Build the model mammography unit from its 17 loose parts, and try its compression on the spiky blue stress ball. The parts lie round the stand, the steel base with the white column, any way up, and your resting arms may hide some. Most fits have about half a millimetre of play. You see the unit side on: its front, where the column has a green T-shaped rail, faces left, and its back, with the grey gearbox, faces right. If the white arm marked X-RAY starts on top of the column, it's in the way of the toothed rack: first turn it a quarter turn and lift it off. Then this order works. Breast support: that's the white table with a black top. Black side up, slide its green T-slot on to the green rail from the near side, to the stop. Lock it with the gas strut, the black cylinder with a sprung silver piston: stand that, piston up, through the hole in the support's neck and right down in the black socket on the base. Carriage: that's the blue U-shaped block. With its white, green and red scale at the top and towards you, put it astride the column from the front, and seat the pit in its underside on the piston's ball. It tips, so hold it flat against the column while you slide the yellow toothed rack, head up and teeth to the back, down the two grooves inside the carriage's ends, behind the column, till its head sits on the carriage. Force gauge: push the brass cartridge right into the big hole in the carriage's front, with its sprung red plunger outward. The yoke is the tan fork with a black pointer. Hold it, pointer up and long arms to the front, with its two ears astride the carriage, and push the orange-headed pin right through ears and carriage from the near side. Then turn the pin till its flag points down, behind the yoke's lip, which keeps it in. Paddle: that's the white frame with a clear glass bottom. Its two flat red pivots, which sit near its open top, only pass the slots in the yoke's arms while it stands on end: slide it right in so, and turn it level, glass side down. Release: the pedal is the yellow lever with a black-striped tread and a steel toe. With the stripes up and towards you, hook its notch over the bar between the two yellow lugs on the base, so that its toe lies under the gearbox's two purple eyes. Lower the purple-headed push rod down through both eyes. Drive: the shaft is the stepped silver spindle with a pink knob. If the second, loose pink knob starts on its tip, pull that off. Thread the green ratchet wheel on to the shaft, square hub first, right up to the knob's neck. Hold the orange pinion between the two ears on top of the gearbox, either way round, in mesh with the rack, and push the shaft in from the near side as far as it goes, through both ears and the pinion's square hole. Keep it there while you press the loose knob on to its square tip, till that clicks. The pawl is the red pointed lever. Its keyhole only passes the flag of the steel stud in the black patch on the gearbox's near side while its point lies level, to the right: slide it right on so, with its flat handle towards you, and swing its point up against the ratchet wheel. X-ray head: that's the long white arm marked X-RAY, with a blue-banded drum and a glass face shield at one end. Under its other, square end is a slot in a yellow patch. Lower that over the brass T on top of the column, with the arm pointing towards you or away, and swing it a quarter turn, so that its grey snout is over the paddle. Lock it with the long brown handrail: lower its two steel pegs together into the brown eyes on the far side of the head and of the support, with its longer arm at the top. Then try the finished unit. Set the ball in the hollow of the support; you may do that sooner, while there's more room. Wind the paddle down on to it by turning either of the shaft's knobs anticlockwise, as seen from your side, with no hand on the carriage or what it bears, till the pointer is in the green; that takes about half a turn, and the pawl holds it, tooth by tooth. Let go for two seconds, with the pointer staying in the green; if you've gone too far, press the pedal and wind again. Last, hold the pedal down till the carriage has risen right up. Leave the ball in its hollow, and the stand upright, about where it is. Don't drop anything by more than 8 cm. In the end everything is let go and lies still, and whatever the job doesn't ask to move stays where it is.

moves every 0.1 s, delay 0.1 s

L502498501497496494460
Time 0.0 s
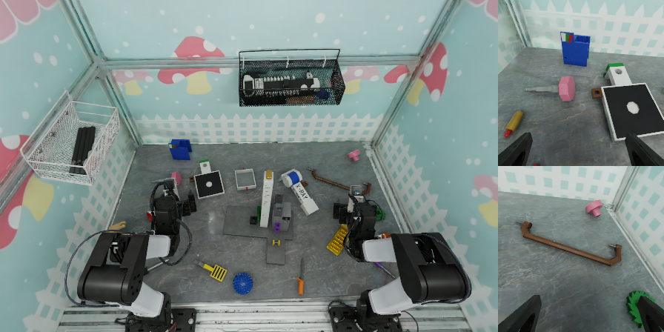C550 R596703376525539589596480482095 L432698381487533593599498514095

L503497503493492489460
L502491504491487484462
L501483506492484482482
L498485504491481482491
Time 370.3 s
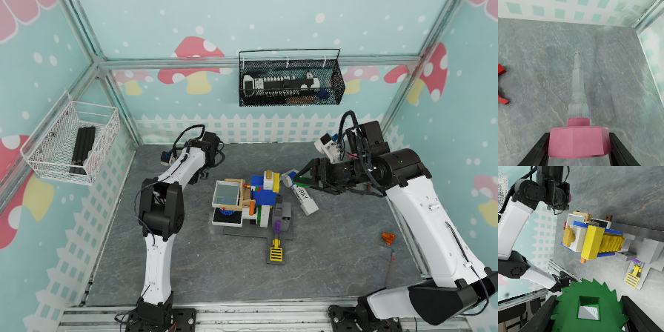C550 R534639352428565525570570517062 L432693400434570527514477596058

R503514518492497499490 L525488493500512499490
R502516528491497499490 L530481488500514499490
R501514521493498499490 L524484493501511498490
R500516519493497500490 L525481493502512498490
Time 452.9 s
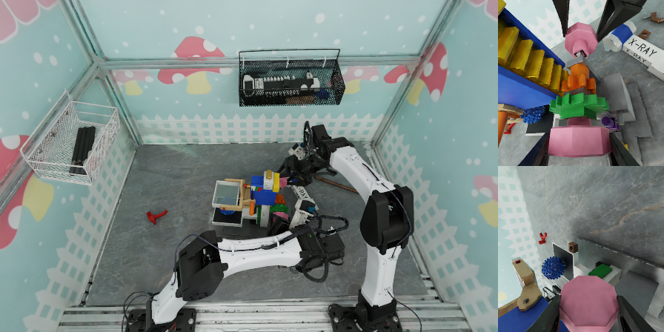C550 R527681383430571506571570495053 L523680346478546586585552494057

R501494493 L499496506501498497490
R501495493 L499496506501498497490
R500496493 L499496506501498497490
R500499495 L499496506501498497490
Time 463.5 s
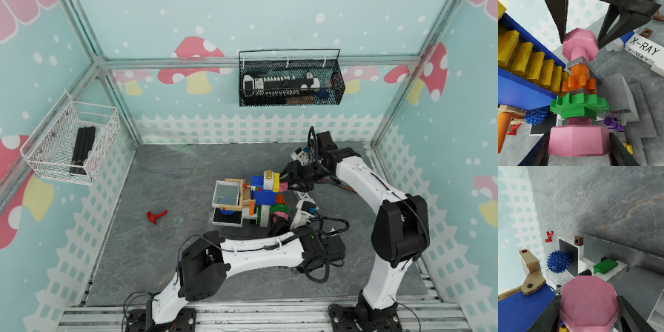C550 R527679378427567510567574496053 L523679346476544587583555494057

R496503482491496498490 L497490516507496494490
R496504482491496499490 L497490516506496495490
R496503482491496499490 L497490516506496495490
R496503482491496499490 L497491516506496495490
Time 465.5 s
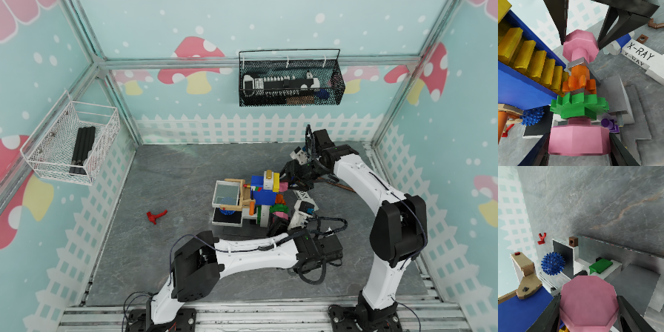C550 R527679378432573511573568495053 L523679346481544588587549494057

R497504482492497510490 L498490514506496506490
R496504482492496514490 L498490514506496511490
R496503482493496513490 L498490514507496511490
R496503482493496511490 L498489514508496509490
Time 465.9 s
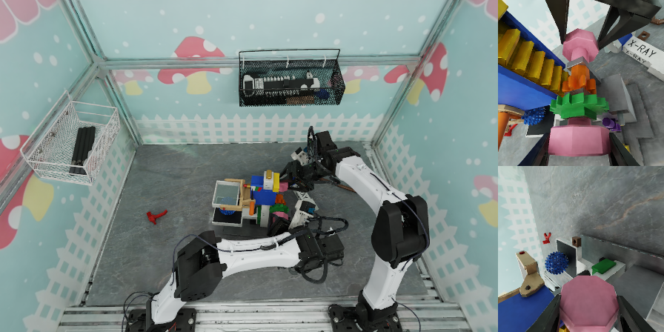C550 R527680378427567511567574494053 L523679346478544587584554494057

R495503482493496503490 L497490515508496502490
R495503482492496496490 L496490516507496495490
R495503481492496494490 L497490516507496493490
R495503481492496494490 L497490516507496492490
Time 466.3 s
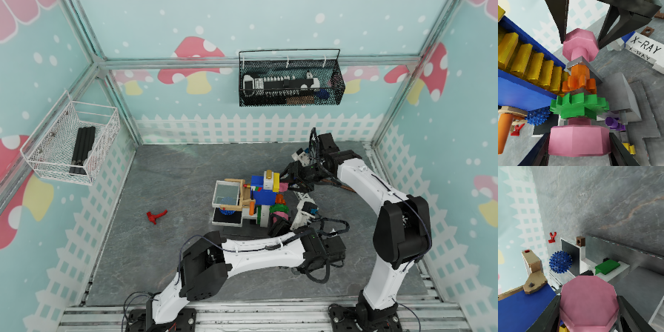C550 R527679378425565511565576495053 L523679346476543587582557494057

R495503482491496497490 L497490516507496494490
R495504482491496498490 L497490516507496494490
R495504482491496499490 L497490516506496494490
R495504482491495499490 L497490516506496495490
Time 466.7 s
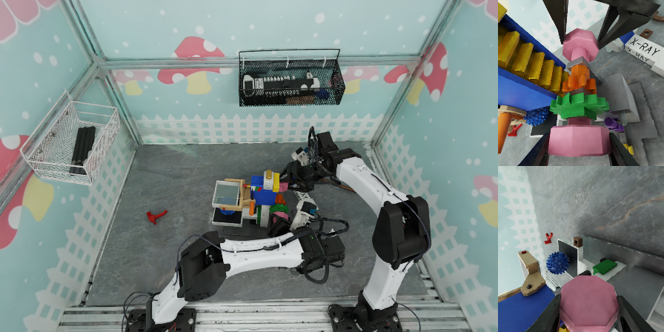C550 R527679378427567512567574495053 L523679346477543587583556494057

R495504482491495499490 L497490516506496495490
R495504482491496499490 L497490516506496495490
R495503482491496499490 L497490516506496495490
R495504482491496499490 L497490516506496495490
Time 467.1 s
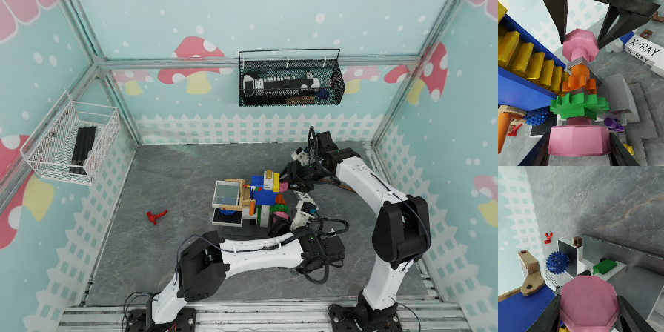C550 R527679378427567511567574495053 L523679346477543587583556494057

R495504482491496499490 L497490516506496495490
R495503482492496499490 L497490516506496495490
R495504482491496499490 L497490516506496495490
R495504482491496499490 L497490516506496495490
R495504482491496499490 L497490516506496495490
R497503487492496499490 L498493511504497497490
R497502492493497499490 L499496507503498499490
R498502493493497499490 L499496506503499499490
R497503490491496499490 L498494509504498498490
R496503487489494498490 L497493511505497498490
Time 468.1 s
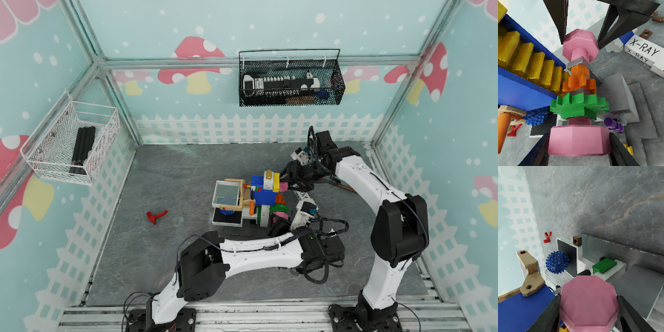C550 R527679378428568510568573494053 L523679346477543587583556494057

R495503484488495496490 L497492514506497495490
R495503482488495494490 L496491516506496491490
R496503482489496493490 L496491516506496490490
R496502482490497492490 L496491515505496490490
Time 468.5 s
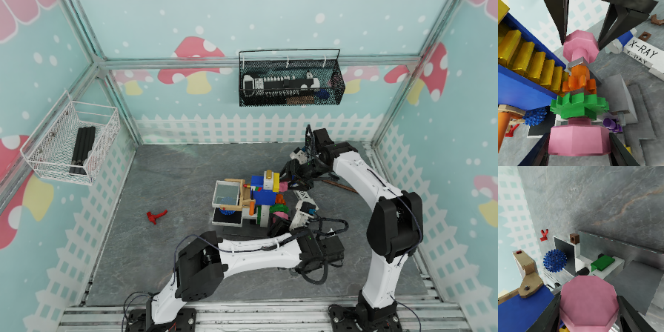C550 R527680378430571506571570492053 L523679346478543588585553495057

R497503483491497498490 L497491514505496496490
R497503483492497504490 L498491513505497502490
R497503483492497509490 L498490513506497506490
R497503483492497513490 L498490513506497510490
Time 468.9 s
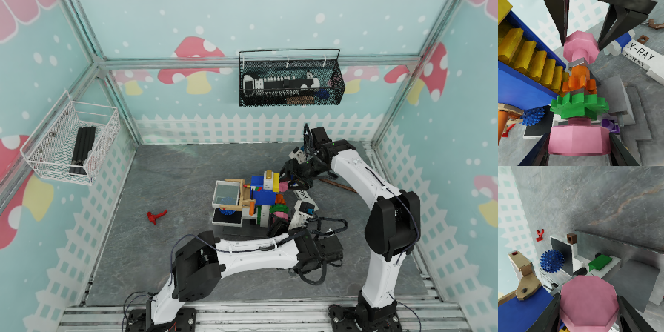C550 R527680378432573505572569492053 L523679346480543588586551495057

R497502483493496512490 L498490513506497511490
R497502483493496510490 L498490513507497511490
R496502482492496502490 L497490515508497504490
R496502482492497496490 L496491516508497498490
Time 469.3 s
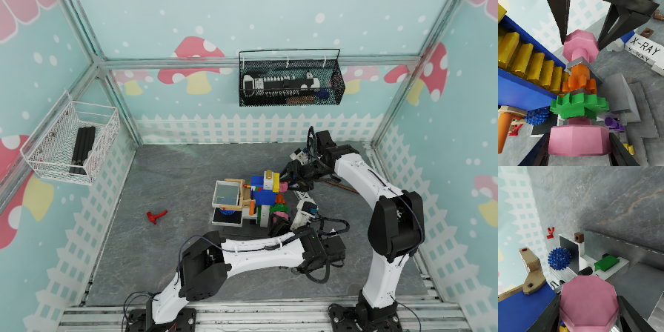C550 R527680378424565505565576493053 L523679346476543587582557495057

R496501482492497494490 L496491516508497495490
R496502482492497494490 L496491515507497495490
R496502482491497496490 L497490515506497496490
R496503482491497497490 L497490515506497497490
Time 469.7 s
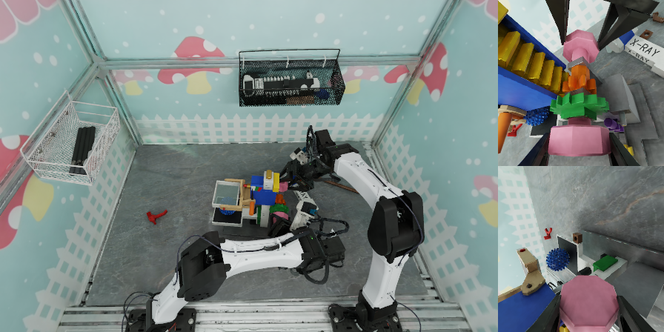C550 R527680378427568505568573493053 L523679346477542587583556495057

R496503482491497498490 L497490515506497497490
R496503482490497499490 L497490515506497497490
R496503482490497499490 L496490515506497497490
R496503482491497499490 L497490515506497497490
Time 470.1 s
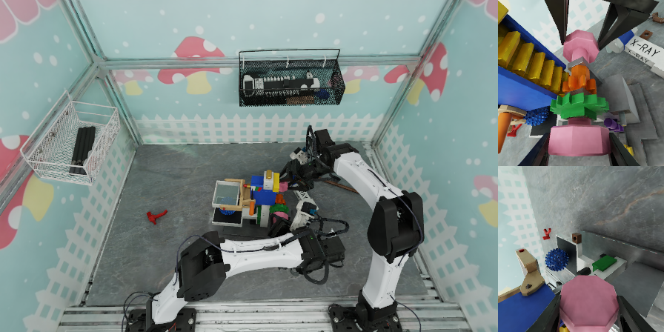C550 R527680378427569506568573493053 L523679346477542588583556495057

R496503482490497499490 L497490515506496497490
R496503482490497499490 L497490515506496498490
R496503482491497499490 L496490515506496498490
R496503482490497499490 L497490515506496498490
R496503482490497499490 L497490515506496498490
R496503482491497499490 L497490515506496498490
R496503482491497499490 L497490515506496498490
R498502491495499499490 L498494508503498499490
R500501498498500499490 L500497503501500499490
R501500503500501499490 L501500499500501500490
R502500506502501499490 L501501496499501500490
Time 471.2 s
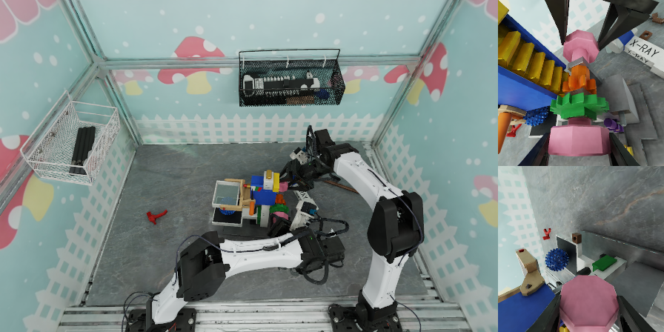C550 R527680378427569506568573493053 L523679346477542588583555495057

R502499508503501499490 L501501496499501501490
R502499510503501499490 L501502495498501502490
R503498512504502499490 L501502495498502501490
R503498514505502499490 L502503494498502501490
R502498514505502496490 L501503495497502498490
R501497513505502493490 L501503496497501495490
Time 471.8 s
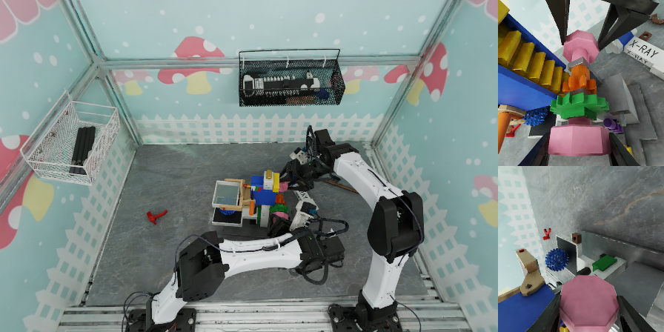C550 R527680378427569506568573493053 L523679346478542588584554495057

R503498513505502499490 L501503495497501502490
R504498514505502506490 L502503494498501510490
R503499513504501503490 L501502495497501505490
R500498511504501496490 L500503496497501499490
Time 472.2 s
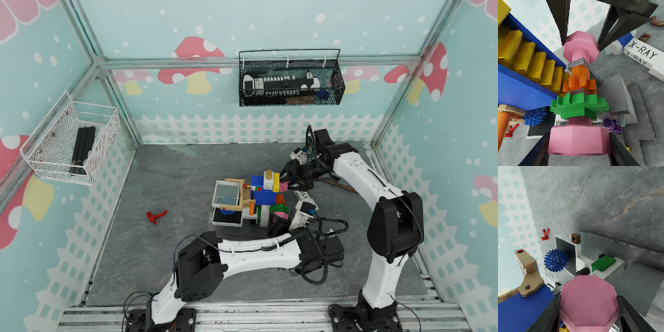C550 R527680378428569506568573493053 L523679346478543588584554495057

R502497512505502495490 L501503495498501499490
R504497514505502498490 L501503494498501502490
R504498514505502500490 L501503495497501504490
R503498514505502500490 L501503495497501504490
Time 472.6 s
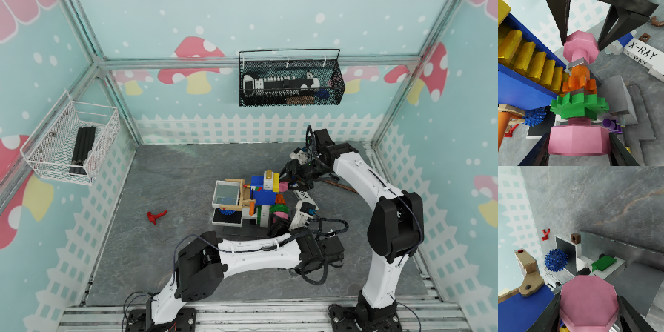C550 R527680378428569506569572493053 L523679346478542588585553495057

R503499513504502500490 L501503495497501503490
R503499513504502500490 L501503495497501503490
R503498513504502500490 L501503494497501504490
R502498512504501500490 L501503495497501503490
R502498511504501500490 L501503495497501503490
R502498511504501500490 L501503495498502502490
R502498511504501500490 L501503495498502502490
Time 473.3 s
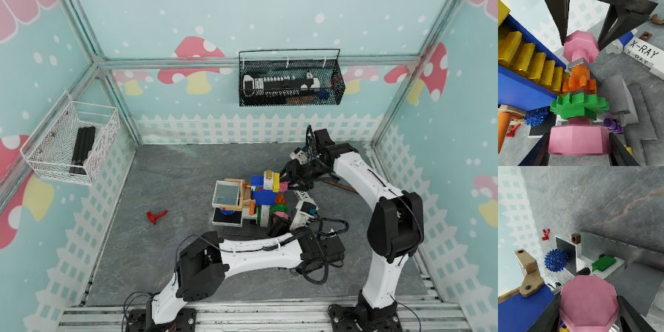C550 R527680378428569506569572493053 L523679346477543588584555495057

R501498510504501500490 L501503495
R501498509504501500490 L501503495
R501498509504501500490 L501503496
R501498509504501500490 L500503496
R501498508504501500490 L500503496
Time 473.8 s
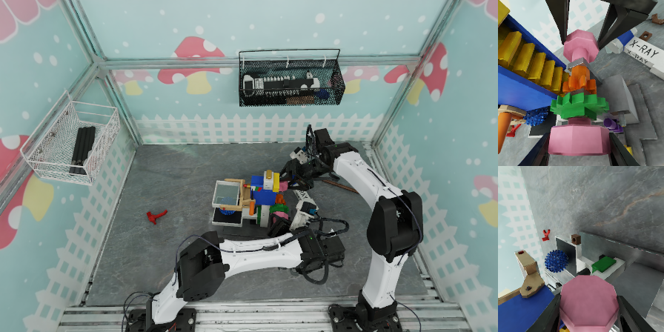C550 R527680379428569507569572493053 L523679346477543588583555495057

R500498505 L500503496
R499499498 L501503496
R499501494 L501502497
R499503491496499499490 L500503497
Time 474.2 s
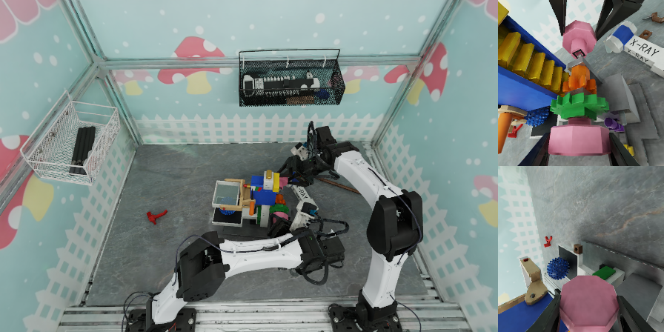C550 R527679383428568512568573496053 L523679346477542588583556494057

R499503491496499499490 L500503498
R500503491496499499490 L500502498
R500503493497499499490 L500502498
R501503493497499499490 L499502499
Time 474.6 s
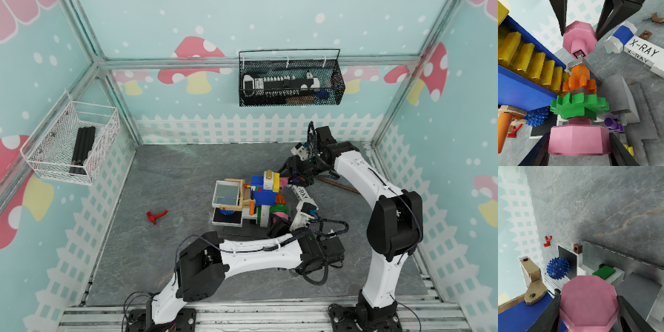C550 R527679383428569512569573496053 L523679345478542588583556494057

R500502494 L499502499
R500501496 L499502499
R500501496 L500502498
R500501496 L500502498
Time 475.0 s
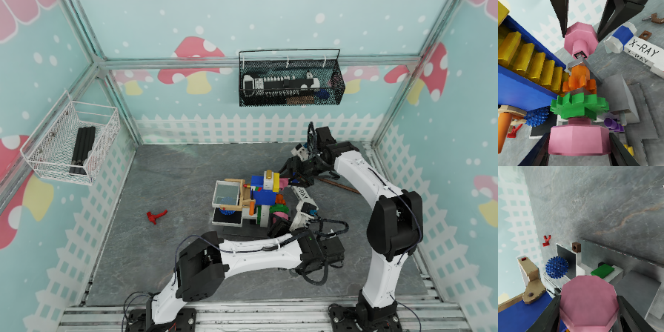C550 R527679382428569511569572495053 L523679345478542588583556494057

R500501497 L499502499
R499500497 L499502499
R499501497 L499502499
R500500497 L500502499
R500500498 L499502499
R500501498
R500500498
R500500498
R500500498
R500501498
R498501498498499500490 L499500501500499500490
R495501498497497500490 L499499504501499499490
R495501497497497500490 L499498504
R496501495498498500490 L500497504502499499490
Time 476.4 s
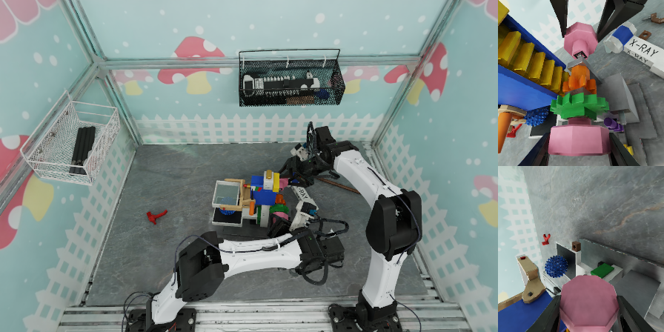C550 R527679382429570509570572496053 L523679345478543588583555494057

R496501494 L500498504
R496500494 L500498503
R497500493 L500498503
R497500494 L500498504
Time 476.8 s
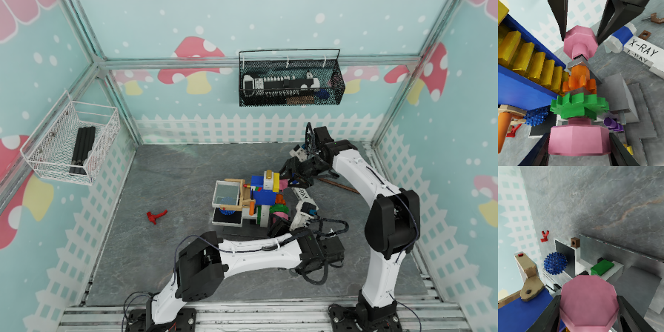C550 R527680380429570506570571494053 L523679345478543588583555494057

R498499499 L500498504
R498499500 L500498503
R498499500 L500498503
R498499500 L501498503
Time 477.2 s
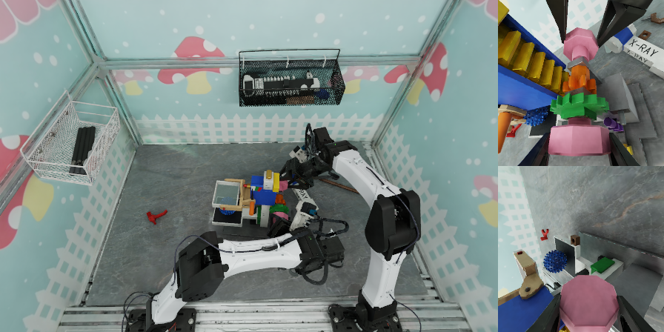C550 R527680379429570505570571494053 L523679345478543588583555494057

R498499500 L501498503
R498499501 L501498503
R498499501 L501498503
R498500501 L501498503
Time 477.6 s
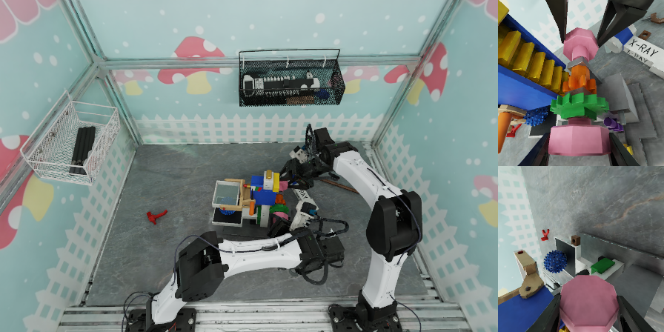C550 R527680379429570506570572495053 L523679345478543588583555494057

L501498503
L501498503
R498500501 L501498503
R498500501 L501498503
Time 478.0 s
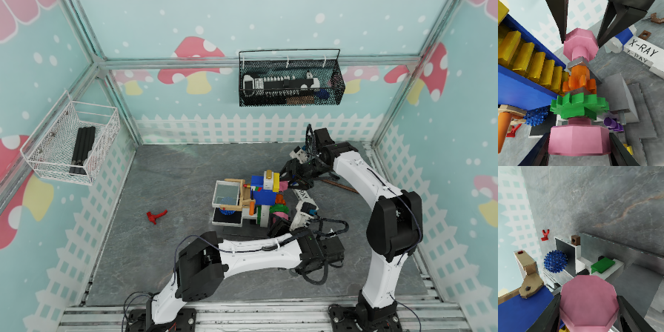C550 R527680379429570506570572495053 L523679345478543588583555494057

R498500501 L501498502
R499499501 L501498502
R499499500 L501498502
R499499499 L501499502
R499499499 L501498502
L501498502
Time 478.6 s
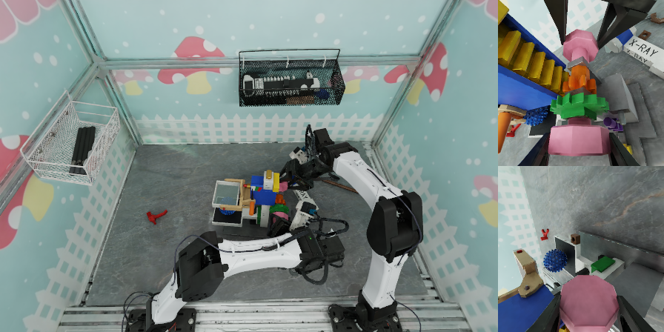C550 R527680378429570506570571494053 L523679345478543587584555494057

R499499502 L500499502
R499499502 L500499502
R499499502 L501499502
R499499502 L501499502
R499499502 L501499502
R499499502 L500499502
L500499502
L500499502
L500499501
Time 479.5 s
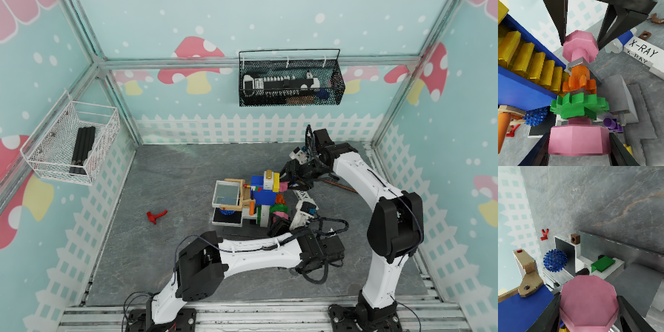C550 R526680378429570506570571495053 L523679346478543587584554494057

hold
R499499500
R499499499
hold
R499500498
R499500498
R499500498
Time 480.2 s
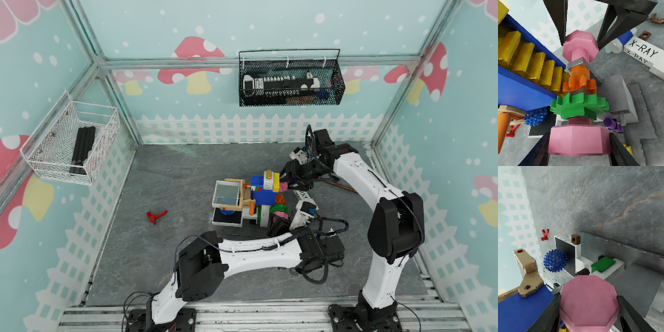C550 R526680378429570507570572495053 L523679346478543587584554494057

R499500498
R499500498
R499500498
R499500498
R499500498
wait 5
R499500498
R499500497
R499500497
R499500496
R499500496
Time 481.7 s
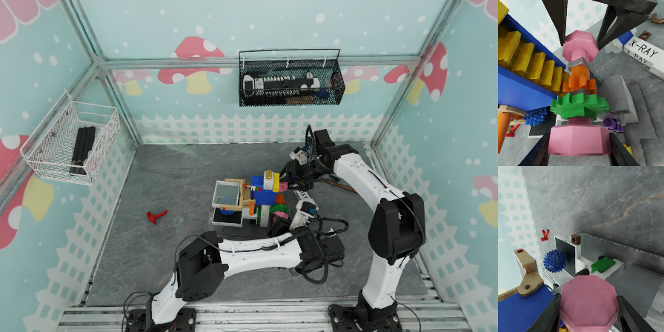C550 R526680378429570508570572496053 L523679346478543587584554494057

R499500496
R499500496
R499501496
R499500496
R500500496
R500500496
R500500496
R500500496
R499500497
R499500497
R499500498
R499500497
R499500497
R499500497
R499500497
R499500498
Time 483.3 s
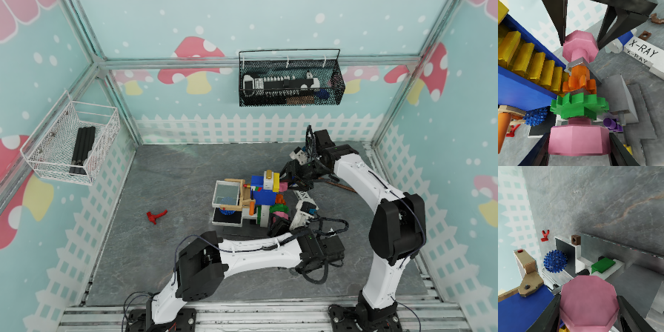C550 R526680378429570509570572496053 L523679346478543587584554494057

R499500498
R499500497
R499501495497499500490 L499498503502499500490
R499501492496498500490 L499496506503498499490
R499501489494498500490 L498495508504498498490
R498500486493497501490 L498494511505497498490
R498501484491497498490 L497492513506497495490
R497501481490497495490 L497491515506496492490
R497501481489497493490 L496491515506496490490
R497502482489497493490 L496491514505497488490
R498502482489497500490 L498491513505497493490
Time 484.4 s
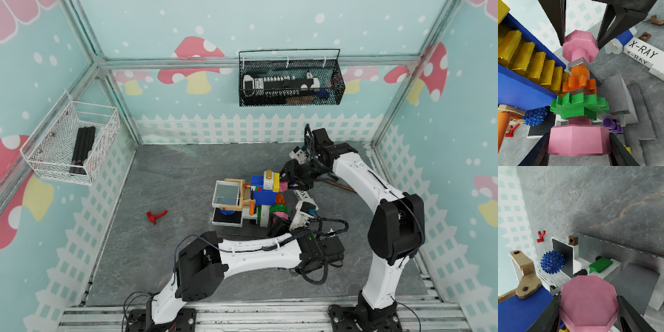C550 R526679378433573509573568496053 L523679346478543588585553495057

R499502482490497506490 L499491512505497498490
R498502482491496511490 L498490512505497503490
R498502482491496514490 L498490512506497507490
R498502482491496514490 L498490512506497508490
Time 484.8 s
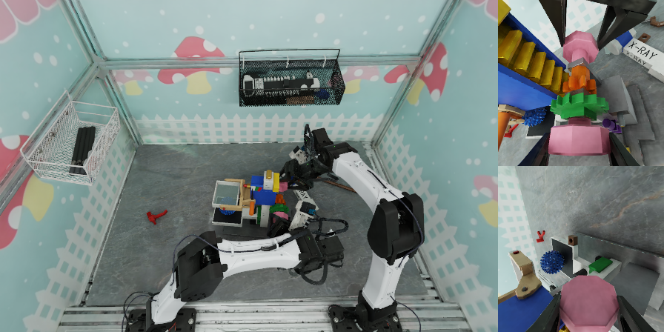C550 R526679378431572509572569496053 L523679346478543588584554495057

R498501482491496512490 L498490512507497507490
R498501482491496505490 L497490513506497500490
R497501481490496499490 L497490514506497493490
R497501481490496497490 L497490514506497491490
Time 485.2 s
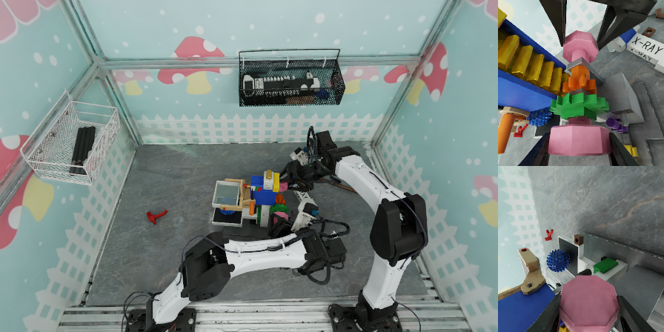C550 R526680378426567509567574496053 L523679346475540588580560495057

R497501482490497496490 L497491514505497490490
R497502481490496498490 L497491514505497491490
R497502482490496499490 L497490514505497491490
R497502482490496500490 L497491514504497492490
